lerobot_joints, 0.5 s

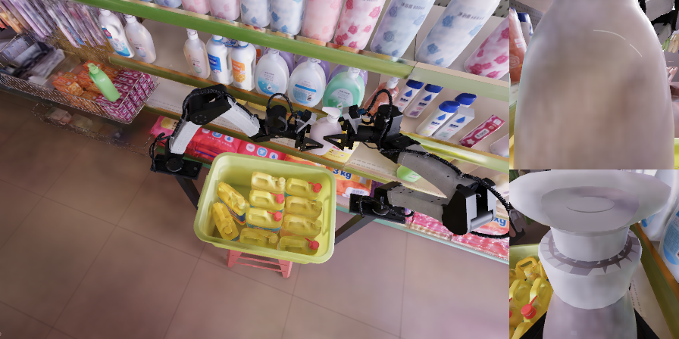R joints 35 52 29 2 -50 -13, 155 -156 379, 6 97 -22, 100 -7 -4, 63. L joints -67 124 68 58 27 -4, 153 -144 333, -8 -100 3, -100 8 5, 68. Camera -407 -17 1077, 45 10 -89, 22 -98 0
{"right_j1.pos": 34.9, "right_j2.pos": 51.9, "right_j3.pos": 29.5, "right_j4.pos": 2.4, "right_j5.pos": -50.0, "right_j6.pos": -13.2, "right_grip.pos": 67, "left_j1.pos": -67.4, "left_j2.pos": 123.7, "left_j3.pos": 68.4, "left_j4.pos": 57.5, "left_j5.pos": 27.2, "left_j6.pos": -4.1, "left_grip.pos": 72}

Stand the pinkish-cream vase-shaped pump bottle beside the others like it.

{"right_j1.pos": 34.9, "right_j2.pos": 51.9, "right_j3.pos": 29.5, "right_j4.pos": 2.7, "right_j5.pos": -50.1, "right_j6.pos": -13.1, "right_grip.pos": 100, "left_j1.pos": -67.5, "left_j2.pos": 123.4, "left_j3.pos": 68.4, "left_j4.pos": 57.3, "left_j5.pos": 26.7, "left_j6.pos": -4.0, "left_grip.pos": 29}
